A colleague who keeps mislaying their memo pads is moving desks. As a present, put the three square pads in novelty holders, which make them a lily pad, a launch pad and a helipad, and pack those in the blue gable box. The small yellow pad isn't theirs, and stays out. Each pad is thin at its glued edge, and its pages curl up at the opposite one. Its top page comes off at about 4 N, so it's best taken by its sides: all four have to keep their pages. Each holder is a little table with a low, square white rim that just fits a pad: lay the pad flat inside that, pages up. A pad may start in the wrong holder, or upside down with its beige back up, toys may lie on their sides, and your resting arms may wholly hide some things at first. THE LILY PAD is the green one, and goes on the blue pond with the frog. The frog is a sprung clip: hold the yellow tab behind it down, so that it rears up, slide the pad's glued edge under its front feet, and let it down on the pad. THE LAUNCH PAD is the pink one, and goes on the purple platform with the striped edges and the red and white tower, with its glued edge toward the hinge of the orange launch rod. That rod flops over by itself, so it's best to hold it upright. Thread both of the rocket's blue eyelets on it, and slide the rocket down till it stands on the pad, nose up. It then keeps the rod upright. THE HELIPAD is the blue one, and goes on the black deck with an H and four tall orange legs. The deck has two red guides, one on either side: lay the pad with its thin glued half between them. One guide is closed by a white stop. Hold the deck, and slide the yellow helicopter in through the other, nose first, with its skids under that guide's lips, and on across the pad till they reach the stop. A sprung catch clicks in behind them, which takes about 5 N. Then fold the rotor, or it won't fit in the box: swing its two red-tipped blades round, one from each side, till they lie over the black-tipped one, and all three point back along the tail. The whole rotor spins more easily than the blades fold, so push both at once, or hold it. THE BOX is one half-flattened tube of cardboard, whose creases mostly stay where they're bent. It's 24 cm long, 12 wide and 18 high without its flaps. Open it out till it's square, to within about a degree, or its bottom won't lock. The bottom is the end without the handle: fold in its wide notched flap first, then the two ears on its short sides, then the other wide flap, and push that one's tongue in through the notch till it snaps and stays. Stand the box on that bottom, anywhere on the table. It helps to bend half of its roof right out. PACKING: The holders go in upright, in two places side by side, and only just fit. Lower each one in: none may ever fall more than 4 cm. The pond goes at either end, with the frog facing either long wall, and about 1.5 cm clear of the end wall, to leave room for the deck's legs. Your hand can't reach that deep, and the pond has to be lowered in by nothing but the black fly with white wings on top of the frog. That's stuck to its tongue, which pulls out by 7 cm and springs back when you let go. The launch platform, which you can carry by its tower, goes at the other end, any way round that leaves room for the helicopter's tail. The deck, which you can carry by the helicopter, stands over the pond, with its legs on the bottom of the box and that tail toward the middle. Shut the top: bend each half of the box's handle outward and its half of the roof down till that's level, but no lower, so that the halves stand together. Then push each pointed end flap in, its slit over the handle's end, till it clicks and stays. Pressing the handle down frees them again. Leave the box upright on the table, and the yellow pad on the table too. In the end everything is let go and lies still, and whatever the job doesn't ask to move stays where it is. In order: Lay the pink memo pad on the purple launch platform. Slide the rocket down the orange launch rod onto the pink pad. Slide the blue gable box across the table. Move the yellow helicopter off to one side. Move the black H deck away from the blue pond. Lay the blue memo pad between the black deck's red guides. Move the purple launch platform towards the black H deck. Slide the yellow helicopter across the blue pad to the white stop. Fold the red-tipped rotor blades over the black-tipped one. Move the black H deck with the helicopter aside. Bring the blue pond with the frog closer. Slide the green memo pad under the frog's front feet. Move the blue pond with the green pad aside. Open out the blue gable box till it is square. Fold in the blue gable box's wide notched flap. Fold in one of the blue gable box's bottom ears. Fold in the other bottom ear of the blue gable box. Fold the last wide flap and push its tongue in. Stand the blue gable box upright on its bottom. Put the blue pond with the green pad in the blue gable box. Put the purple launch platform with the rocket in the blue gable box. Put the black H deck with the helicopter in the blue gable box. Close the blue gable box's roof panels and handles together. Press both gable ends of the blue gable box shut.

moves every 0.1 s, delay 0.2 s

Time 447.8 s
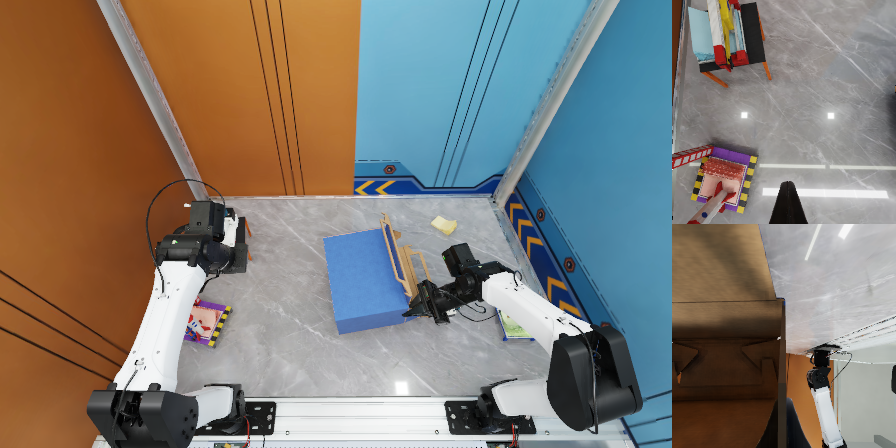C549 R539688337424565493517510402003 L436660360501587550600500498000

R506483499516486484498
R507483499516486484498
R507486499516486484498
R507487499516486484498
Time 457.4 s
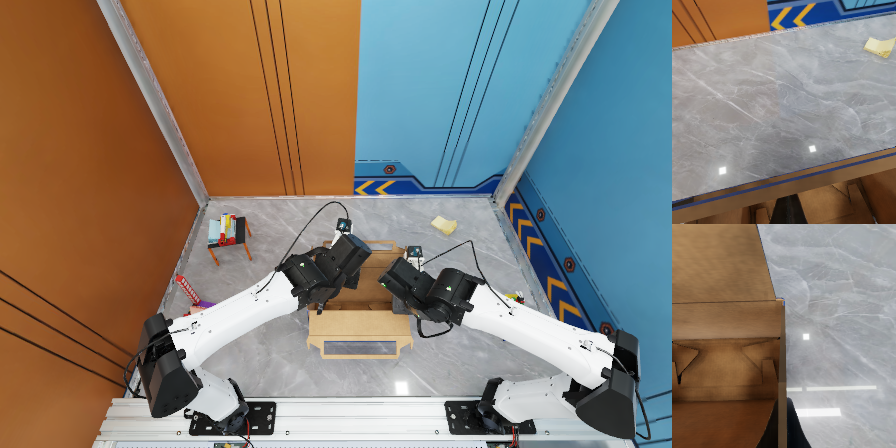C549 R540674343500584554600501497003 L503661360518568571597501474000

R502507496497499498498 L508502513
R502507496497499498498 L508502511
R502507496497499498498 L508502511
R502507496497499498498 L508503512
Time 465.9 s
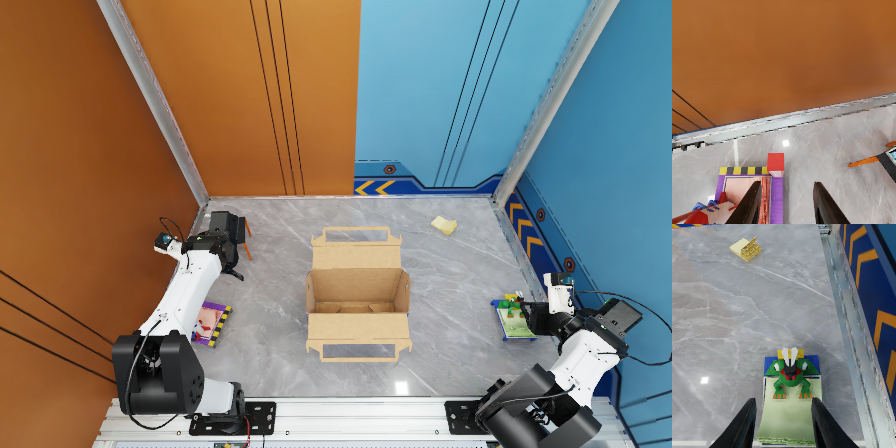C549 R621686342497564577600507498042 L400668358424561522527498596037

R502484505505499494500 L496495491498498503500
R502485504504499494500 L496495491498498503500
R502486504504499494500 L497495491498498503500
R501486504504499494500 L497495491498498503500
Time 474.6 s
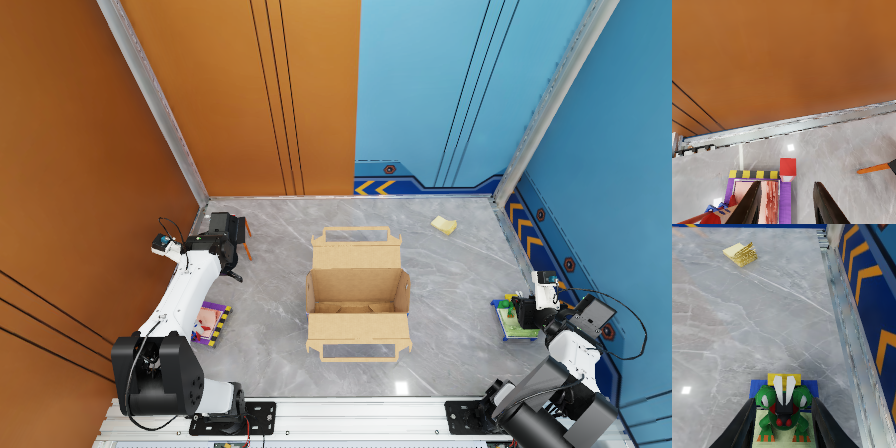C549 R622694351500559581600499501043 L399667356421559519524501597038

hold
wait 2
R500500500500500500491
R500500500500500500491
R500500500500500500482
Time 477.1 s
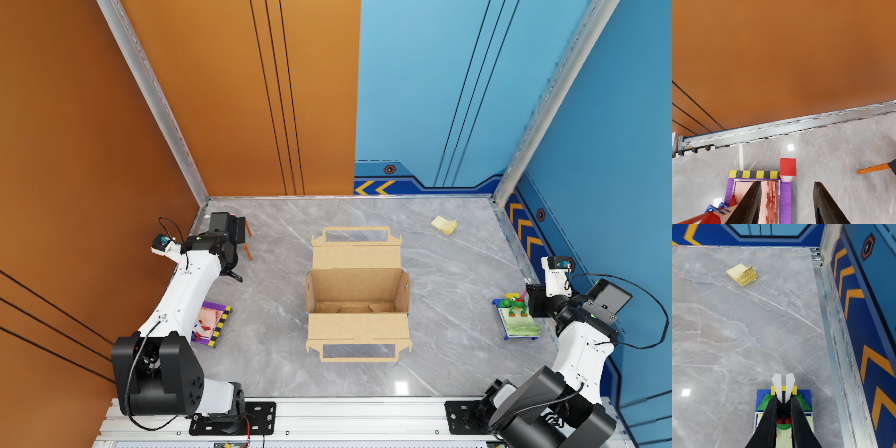C549 R623679353501558581600499500012 L399667356421559519524501597038

R484452498
R478447498501500501490
R472444498
R472444497502501501490
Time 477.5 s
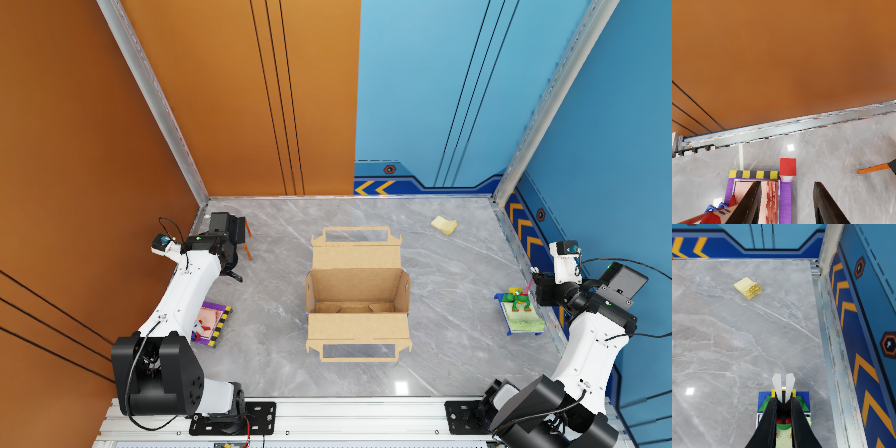C549 R621666353500559581600499500012 L399667356421559519524501597038

R473446497
R474448496501503502490
R472449496501503502490
R471450496501504502490
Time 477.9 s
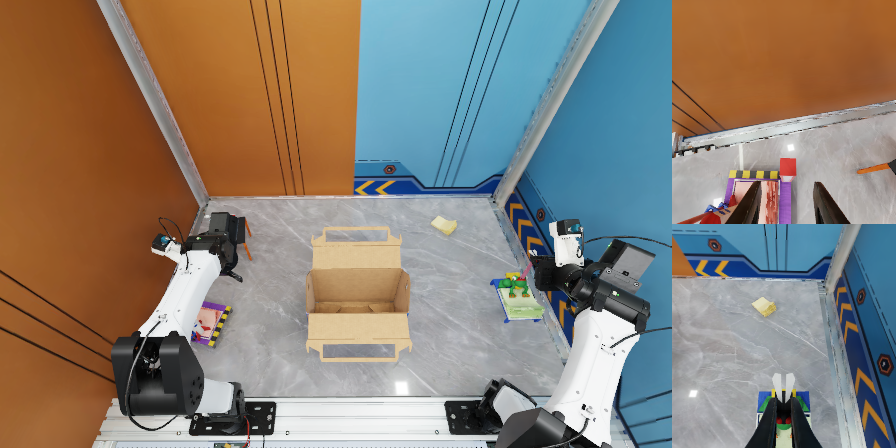C549 R612649354499557582600498502012 L399667356421559519524501597038

R469453496502504501490
R468456497502505501490
R467462497502506502490
R467463498502507502490
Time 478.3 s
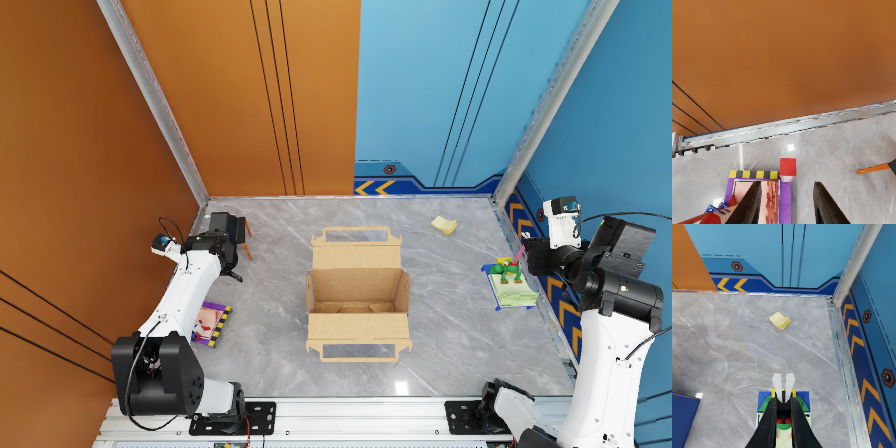C549 R600632354497555584600499505012 L399667356421559519524501597038

R470468499503509501490
R473471500503510501490
R484478501503511500490
R485479502504512500490
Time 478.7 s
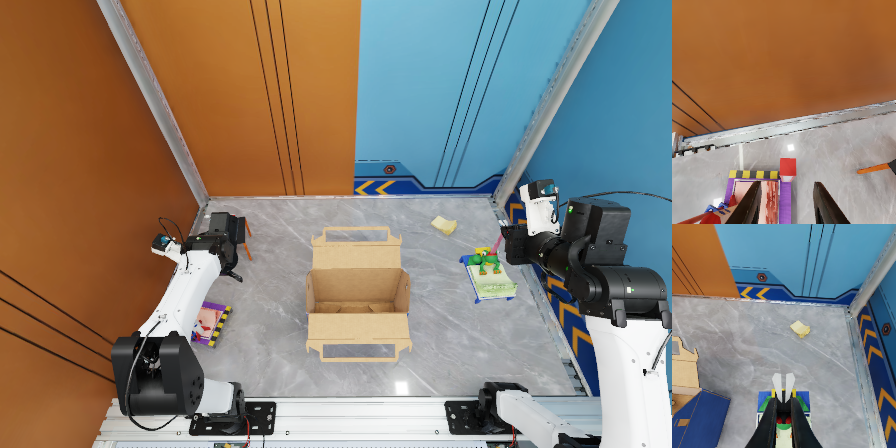C549 R583622353492554584600500510012 L399667356421559519524501597038

R481477502506511500490
R482477502506510501490
R480476503507510501490
R480477503507511501490
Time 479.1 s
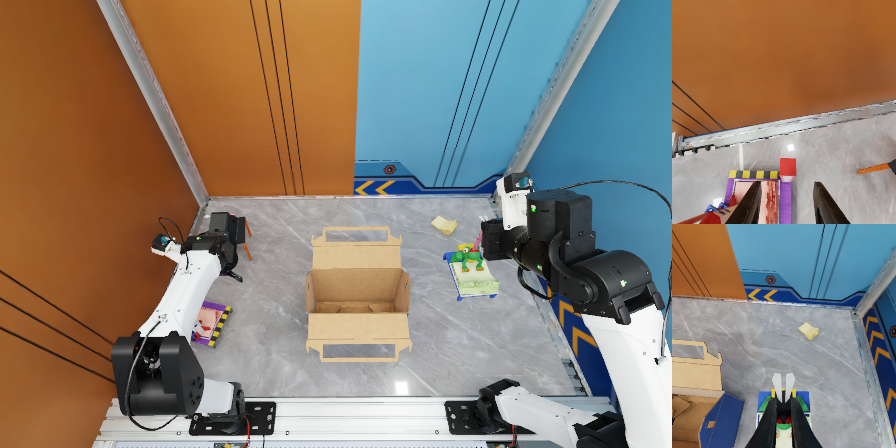C549 R571618353493554584600499509012 L399667356421559519524501597038

R481479503507510501490
R478481503506509502490
R478483503506510502490
R480483503506509501490
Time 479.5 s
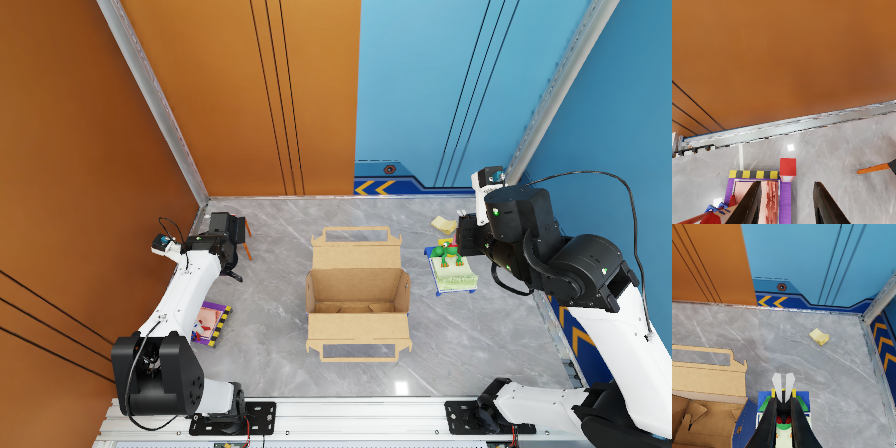C549 R560614353494552585600498508012 L399667356421559519524501597038

R476487503505508501490
R475488503505508501490
R477489502505508501490
R477490502505507501490
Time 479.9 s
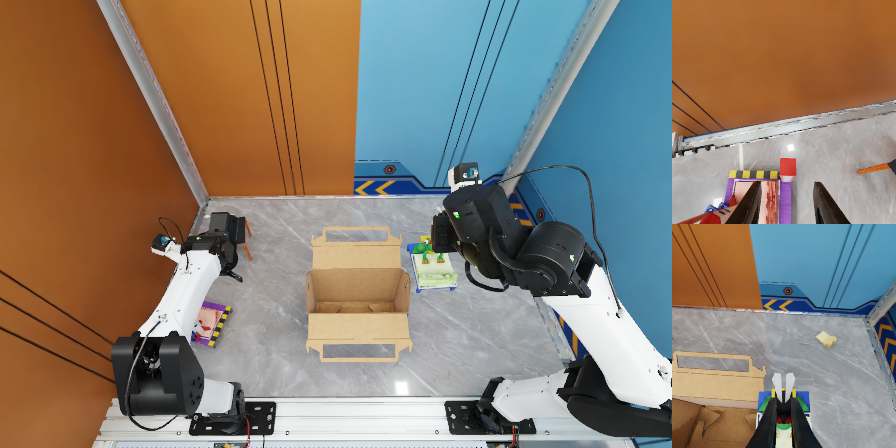C549 R549612354496551586600498506012 L399667356421559519524501597038

R480491502504507501490
R480490502504507501490
R480491502504506501490
R484494502504506500490
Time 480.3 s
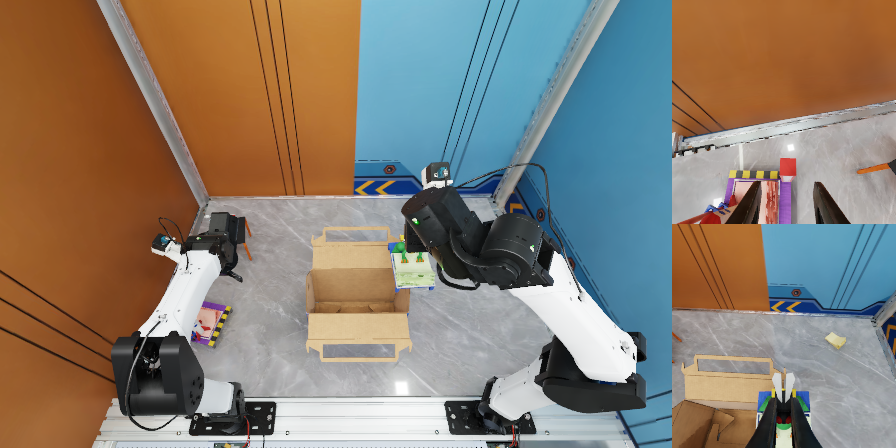C549 R537612354496551586600499505012 L399667356421559519524501597038

R488496502503505499490
R491496502503505499490
R492496502503505499490
R494500502502504499490
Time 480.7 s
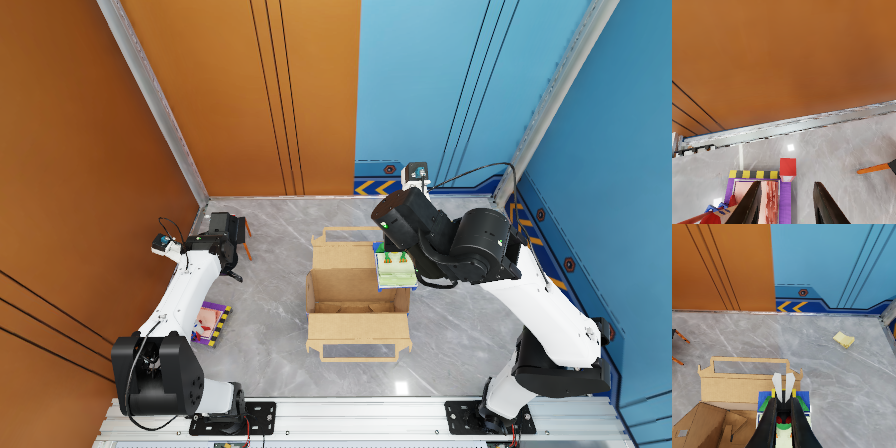C549 R529612354497551586600500503012 L399667356421559519524501597038

R496503502501504499490
R498506502501504499490
R497508501500503499490
R498511502499503499490
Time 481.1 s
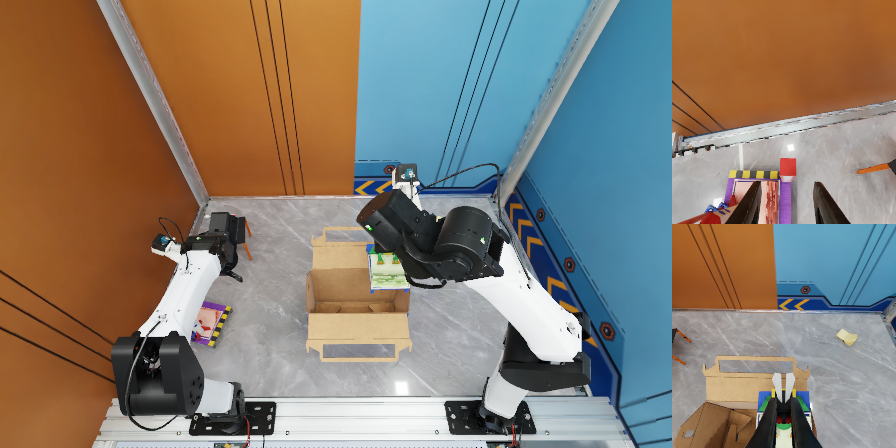C549 R526613354498552585600500502012 L399667356421559519524501597038

R498512502499502499490
R499514502498502500490
R500512501498501501490
R502502500500501503490
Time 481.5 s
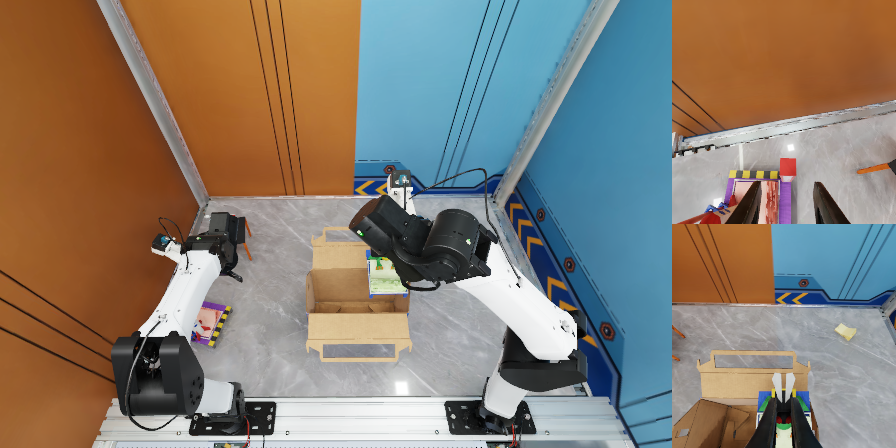C549 R525619354501555583600497501012 L399667356421559519524501597038

R503497499501501505490
R505496500502502505490
R505498500501502504490
R505500501501502503490
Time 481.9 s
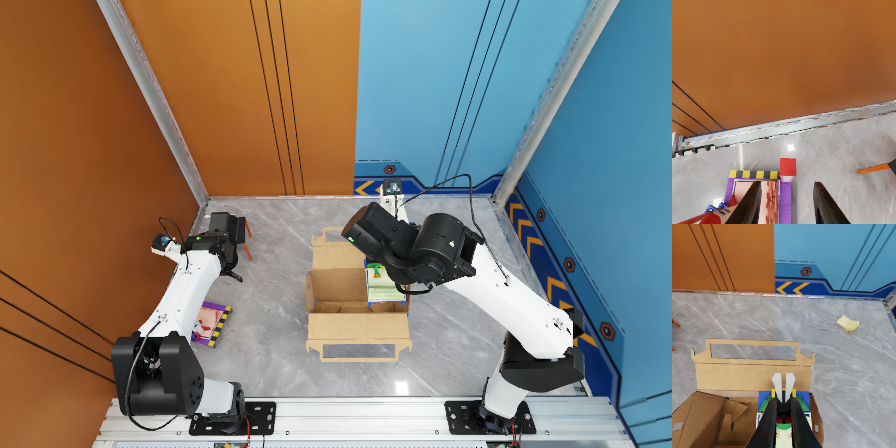C549 R523624354501559581600496502012 L399667356421559519524501597038

R504500502501502503490
R505501501501501503490
R505498501502501504490
R505494501503501504490
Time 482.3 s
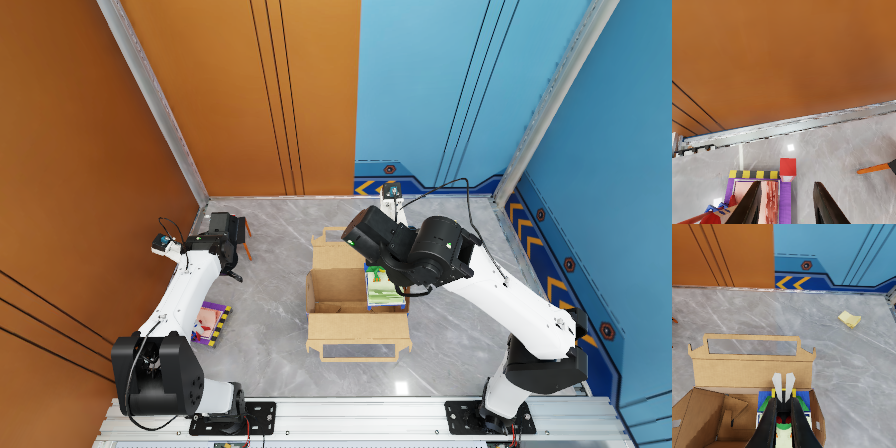C549 R523627353502561579600496501012 L399667356421559519524501597038

R505490502503502504490
R504489502503502503490
R505490502503502503490
R505490502503502503490
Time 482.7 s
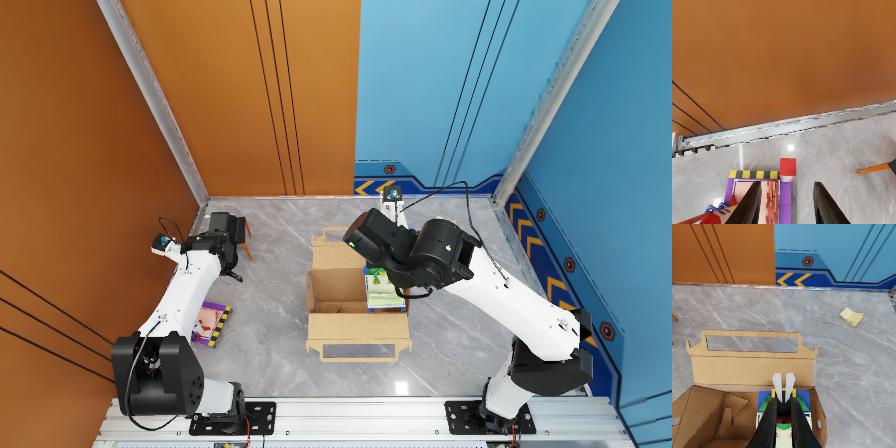C549 R524628353501562579600497502012 L399667356421559519524501597038

R505490502503502502490
R505490502503502502490
R505490502503501502490
R505490502503501502490
R505490502503501502490
R505490502503502502490
R505490502503502502490
R504490502503501502490
R504490502503501502490
R504491502503501502490
R504491502503501502490
R504491501503501502490
R504491501503501502490
R504491501503501502490
R504491501503501501490
R504491501503501501490
R504491501503501501490
R504491501503501501490
R504491501503501501490
R504491501503501502490
R504492501503501501490
R504494501
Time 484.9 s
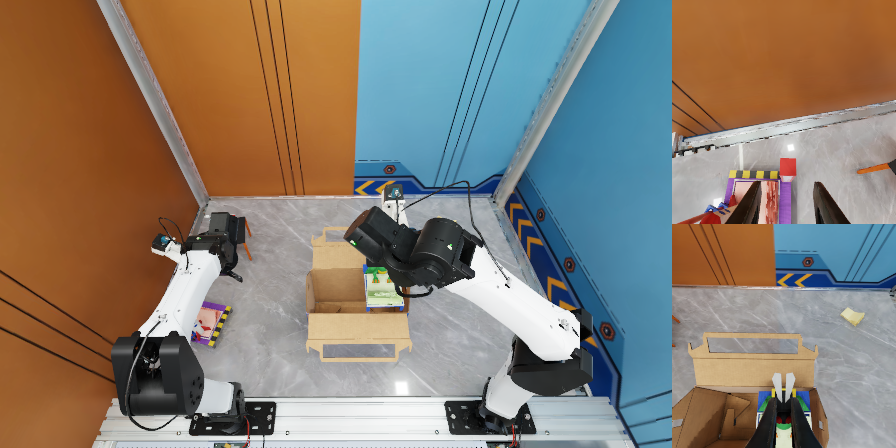C549 R524627353500561579600498501012 L399667356421559519524501597038

R503495502
R502497502
R502497502
R502500502
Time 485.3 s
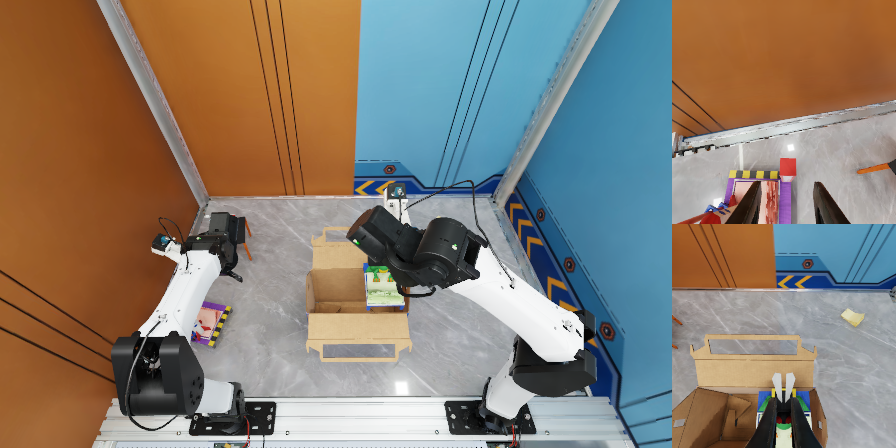C549 R524626353500561579600499501012 L399667356421559519524501597038

R502503502
R502505501
R502508502
R501509502501502499490
R500509502
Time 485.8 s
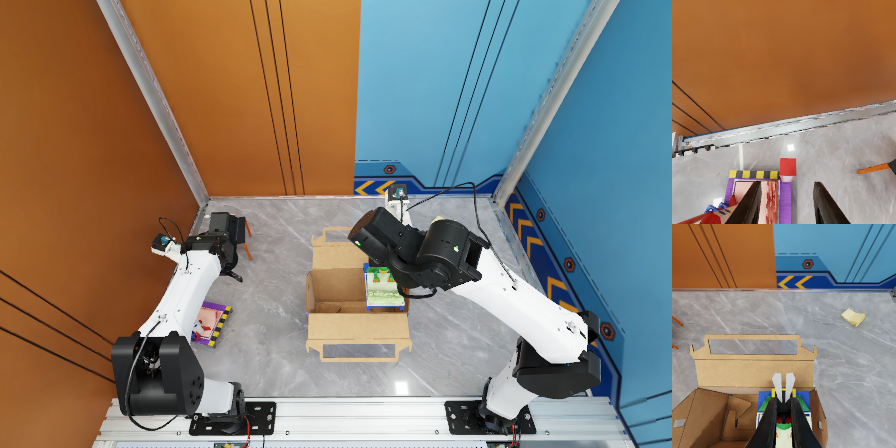C549 R525627353499560580600500501012 L399667356421559519524501597038

R500505502
R501503502
R501501502
R501502502
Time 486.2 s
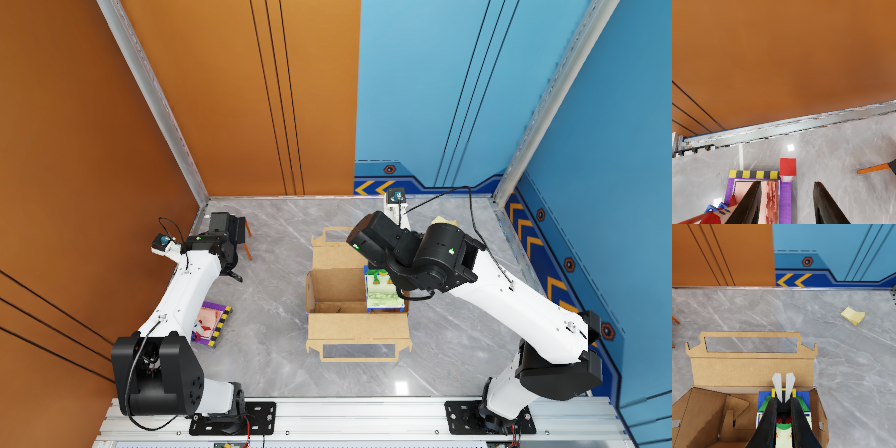C549 R524629353500561580600499501012 L399667356421559519524501597038

R502502501
R502502501
R502502501
R502502501
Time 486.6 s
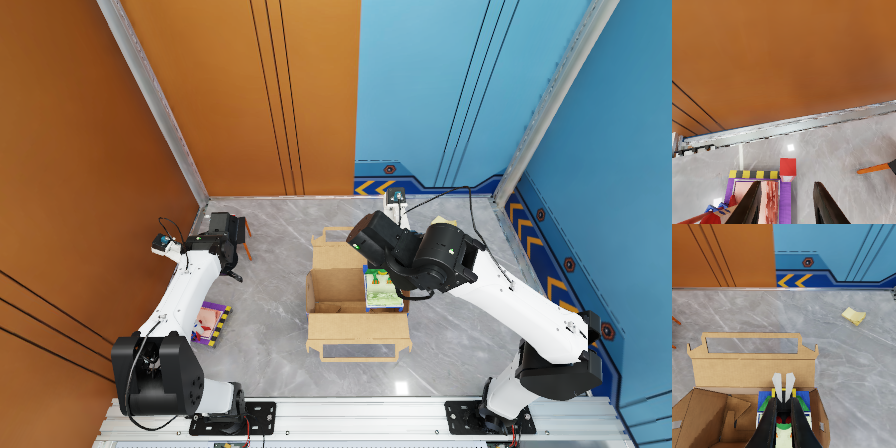C549 R524629353500560580600500501012 L399667356421559519524501597038

R502502501
R502502501
R502501501
hold
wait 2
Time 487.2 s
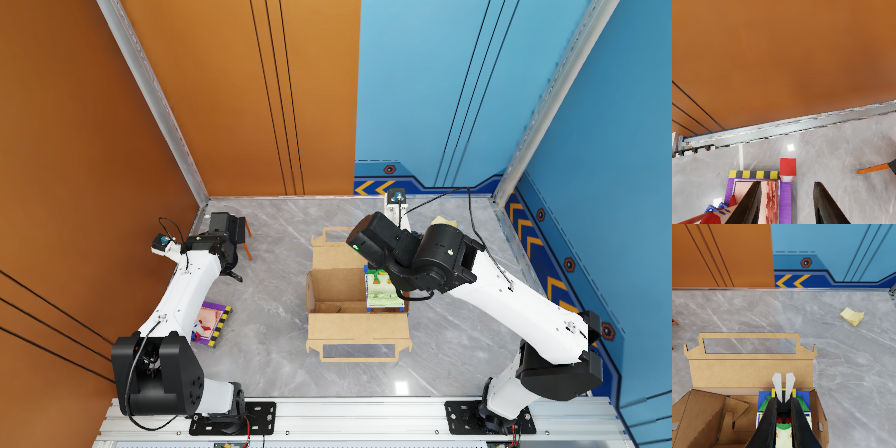C549 R525629353501560580600499500012 L399667356421559519524501597038

hold
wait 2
R499506500
R499510500
R499514500
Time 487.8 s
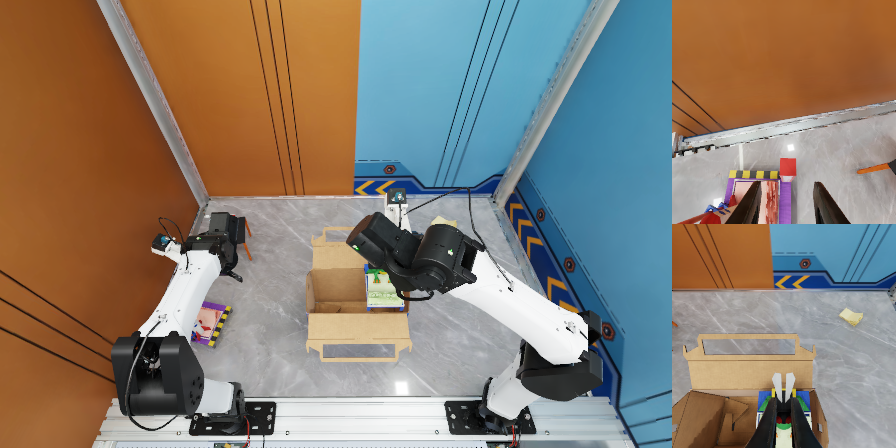C549 R525629353501560580600499499012 L399667356421559519524501597038

R498513501
R497512501
R497512501
R497514501
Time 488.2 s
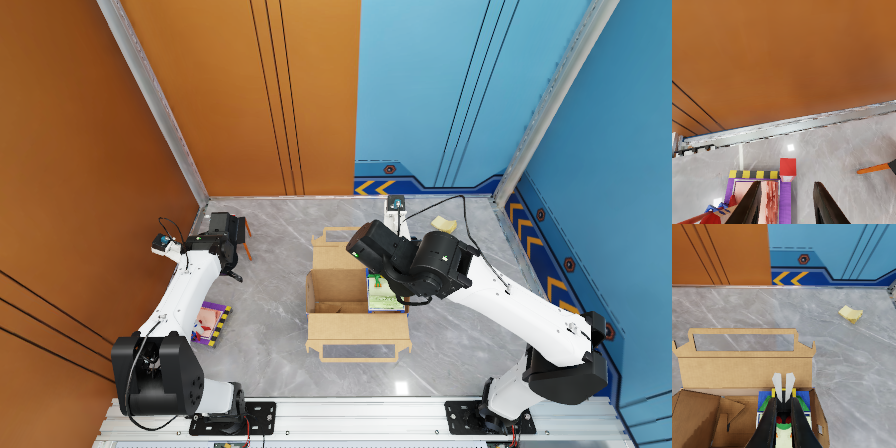C549 R526634353502560580600498499012 L399667356421559519524501597038

R497515501
R497516501
R496517501
R496518501
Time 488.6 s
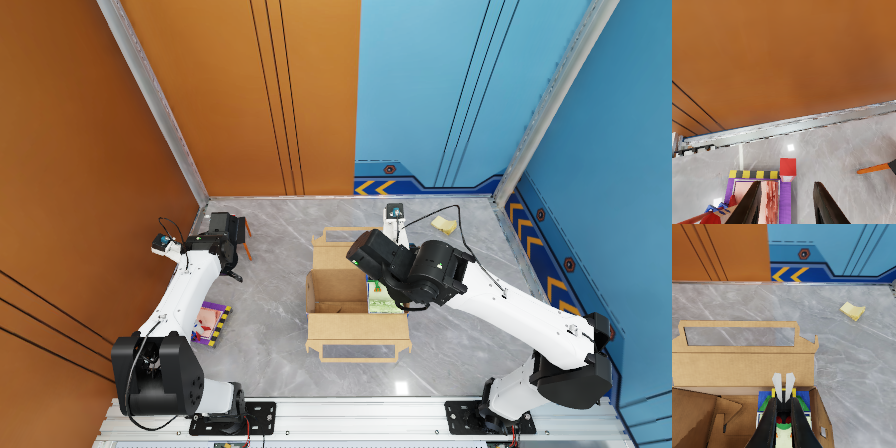C549 R526640353502560580600497499012 L399667356421559519524501597038

R496518501
R495517501
R495517501
R495518501501499503490
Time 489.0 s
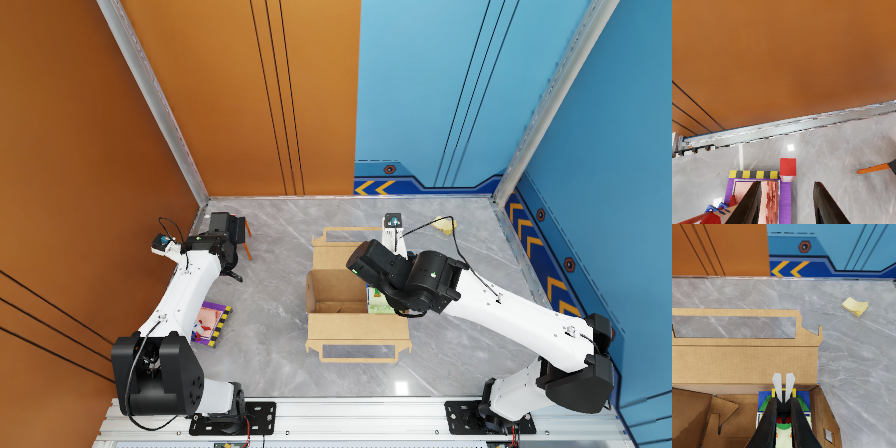C549 R526646353503560580600497499012 L399667356421559519524501597038

R496520501
R495521501
R494522501
R494523502
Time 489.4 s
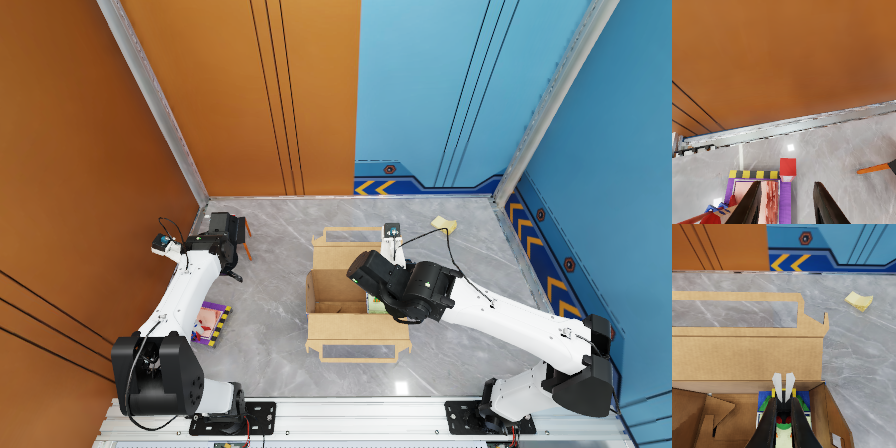C549 R526654353503560580600497499012 L399667356421559519524501597038

R494523501
R494521501
R494518501
R495511502
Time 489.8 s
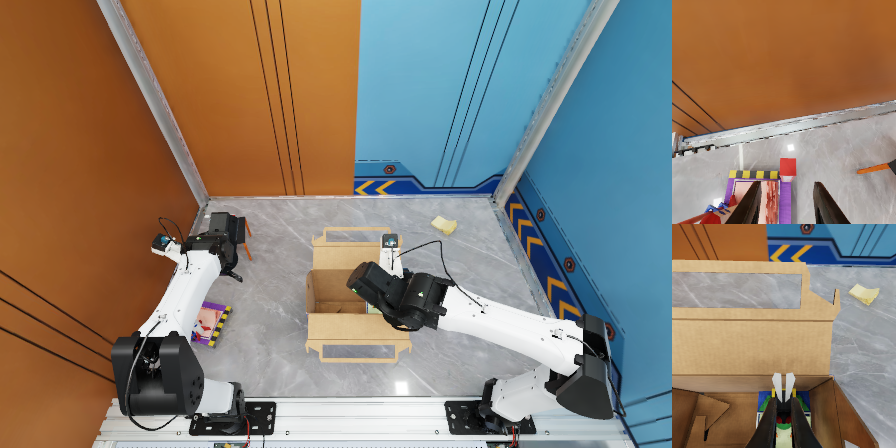C549 R526662353503560580600497499012 L399667356421559519524501597038

R495509501
R495508501
R496510500
R496508500
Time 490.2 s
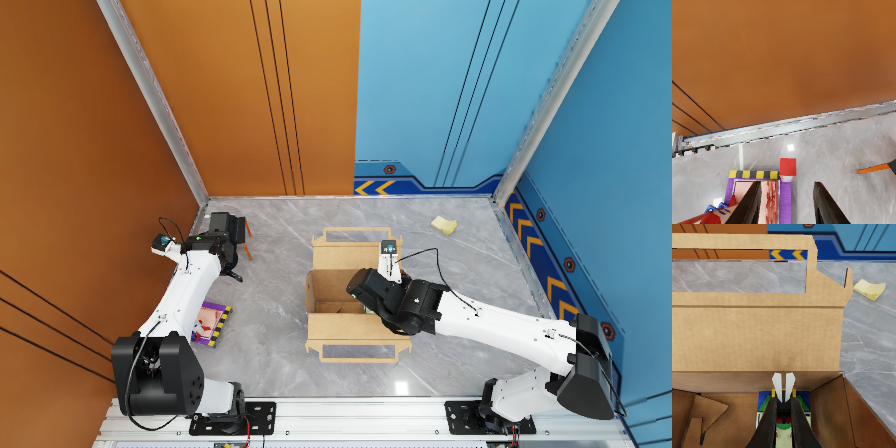C549 R526667353502559581600499499012 L399667356421559519524501597038

R496507500
R496507500
R497509500
R497510500
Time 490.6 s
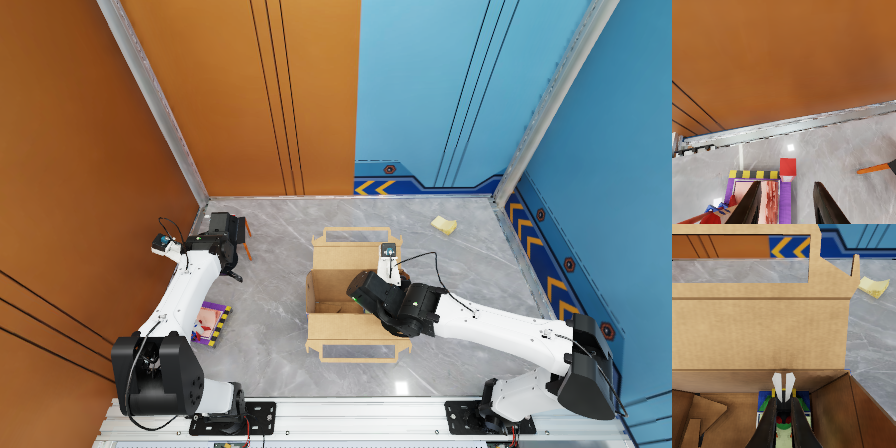C549 R526669354501559581600499499012 L399667356421559519524501597038

R497509500
R497506500
R497504500
R497502500
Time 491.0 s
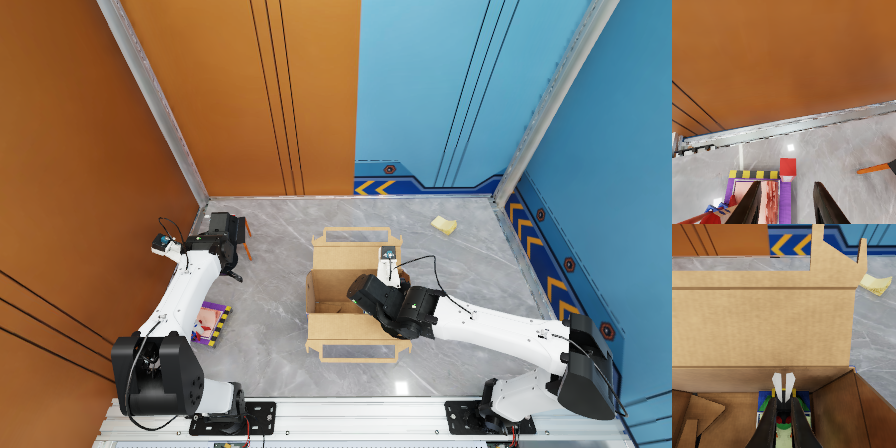C549 R526672354501559581600500499012 L399667356421559519524501597038

R497503500
R498503500
R498503500
R498503499
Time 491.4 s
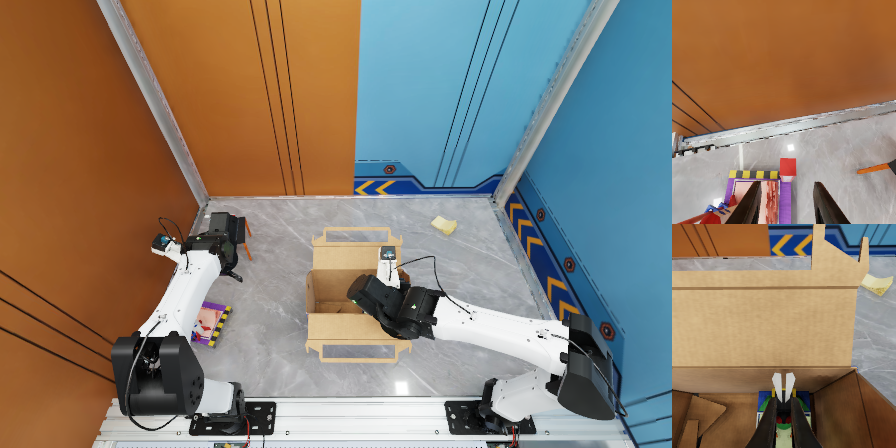C549 R525672354501559581600500499012 L399667356421559519524501597038

R498503499
R498503499
R498503499
R498503499
R498503499
R499503500
R498503499
R498503499
R498503499
R499503500
R499503500
R499503500
R498503499
R498503499
R499503499
R499503500
R499506500
R499509500
R498511499
R498512499
R497511500
R497511501
R497509501
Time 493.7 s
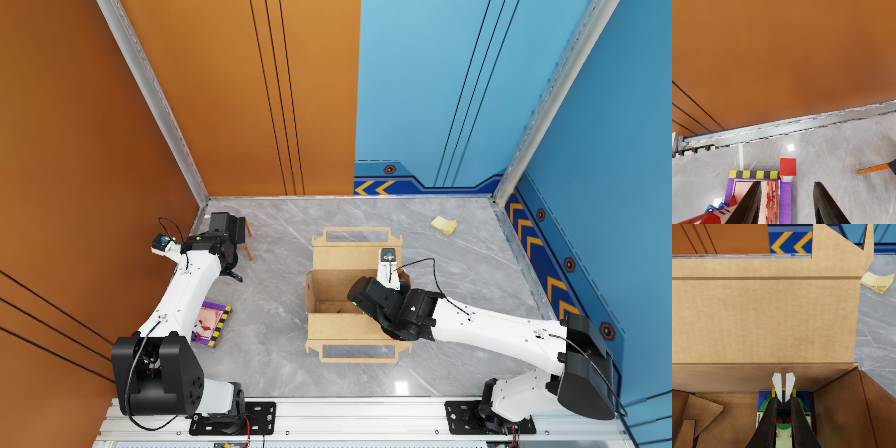C549 R526674354501559581600500499012 L399667356421559519524501597038

R497507501
R497506500
R497506500
R498506500
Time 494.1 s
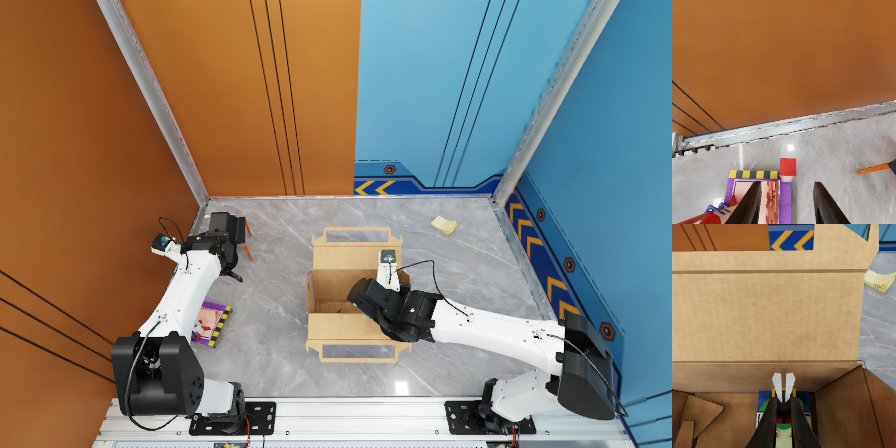C549 R526675354501558581600501499012 L399667356421559519524501597038

R498506500
R498506500
R498506500
R498506500
R498506500
R498506500
R498505500
R498504499
R499503499
R499502499
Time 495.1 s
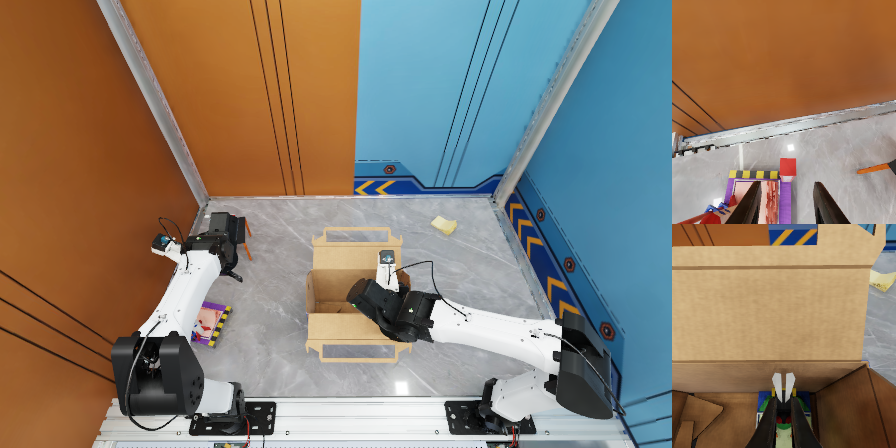C549 R525676354501559581600500499012 L399667356421559519524500597038

R499502500
R499502500
R499502500
R499502499
R499502499
R499502499
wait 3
R500501500499500499515 L498505500
R500501500499500499515 L495511501
R500501500499500500513 L493516502
L491518502
L491516503
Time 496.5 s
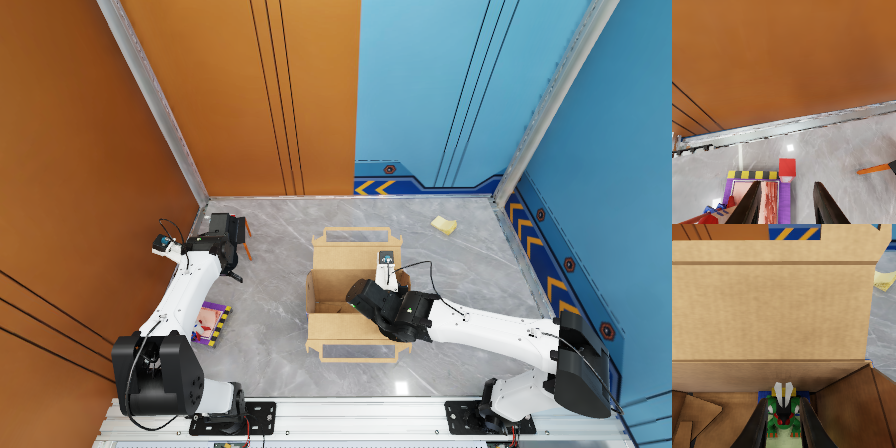C549 R525677354501559581600500499025 L398668356421559519524501597038

L493516505
L494515505
L495515505
R500488498 L495515505
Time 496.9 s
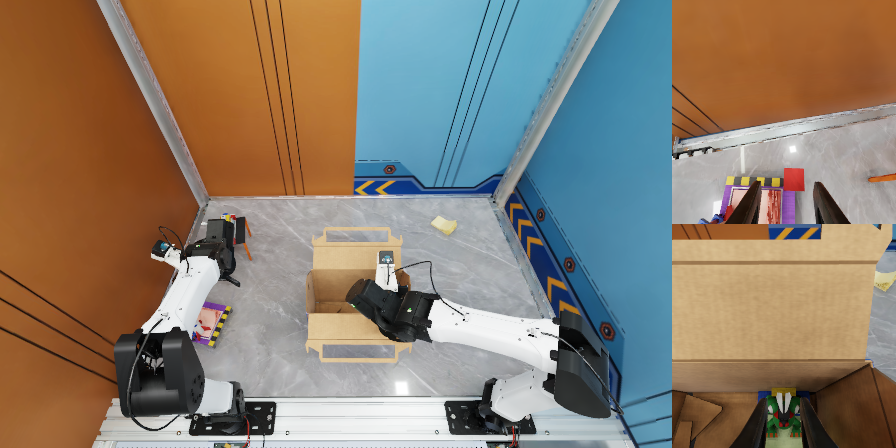C549 R525677354501559581600500499025 L395673356421558518523501597038

R500476496 L496515505
R500465496 L496513505
R502460495 L497513505
R504459493 L498511504
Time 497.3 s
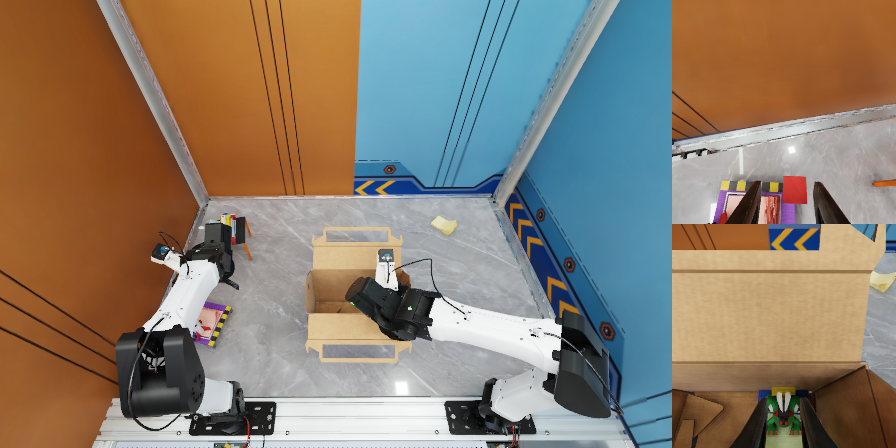C549 R525673354501559581600500499025 L394676356420558518523501597038

R506459491 L499510503
R512456493495496497500 L500508503
R519456494491492496500 L500508502
R519468495490492495500 L500508502
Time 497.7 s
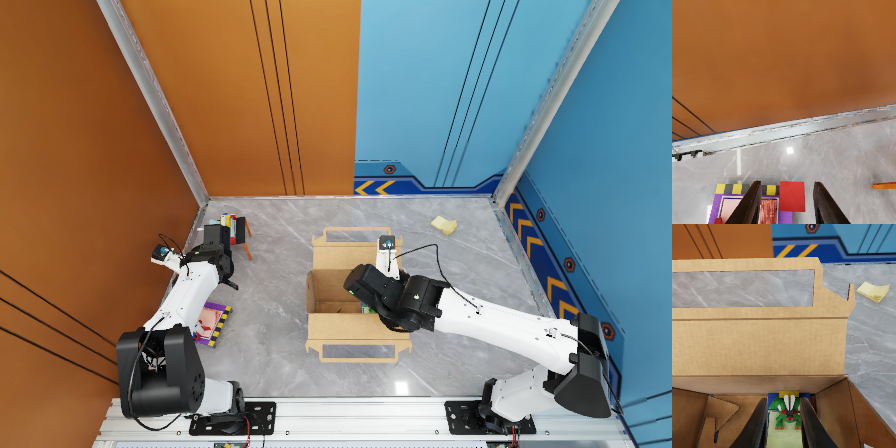C549 R523661353500559581600502499025 L393677357420557519523499597038

R531481496489490495500 L500508501
R539493496488488494500 L500508501
R543497496488488494500 L500508501
R543502496489487495500 L500508501
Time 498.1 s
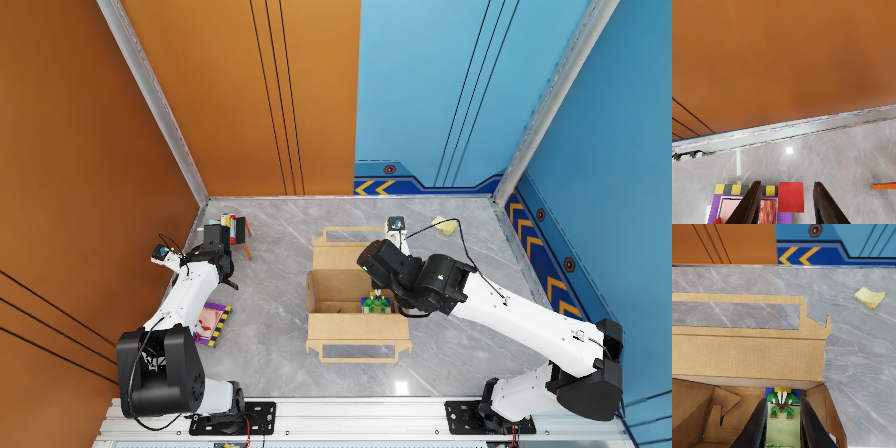C549 R529651354496565576600501504025 L393677357420557520523499597038

R539509495489486495500 L500508501
R538514496488486495500 L500507501
R533516496489485496500 L501505501
R527516495490485497500 L500502501
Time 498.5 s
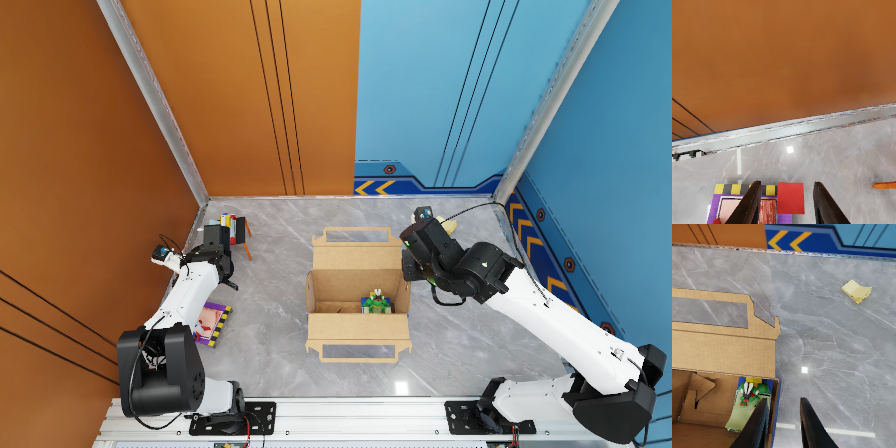C549 R544650356494573568600499510025 L393678357421558519524500597038

R521516494491485498500
R516513495493486499500
R511510495495488500500
R507509494495488500500
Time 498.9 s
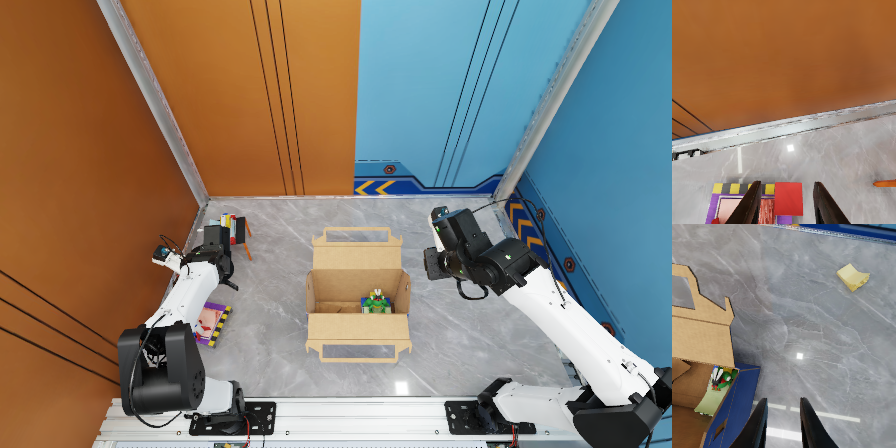C549 R556655357492580560598497517025 L393679357422559519524500597038

R504507494495489500500
R503507495495490500500
R503508495494491499500
R502508495495491499500
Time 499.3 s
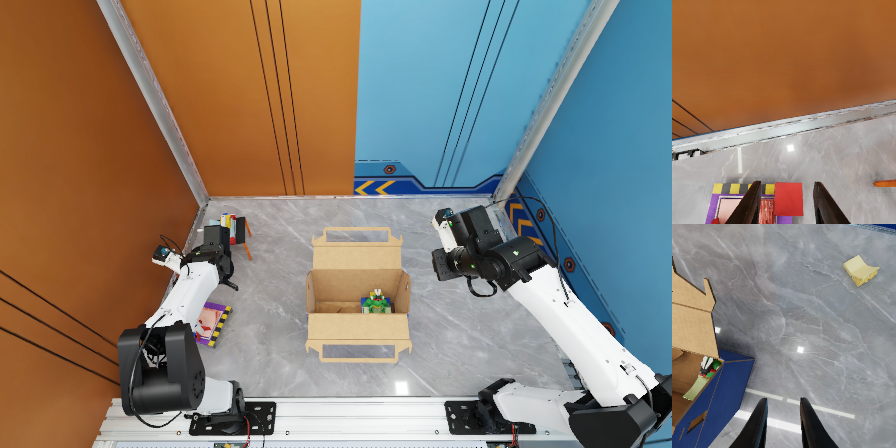C549 R559658357488583555597498525025 L393679357422559519524500597038

R502509496494492499500
R502508497494492500500
R501506497495494500500
R499503497497495501500
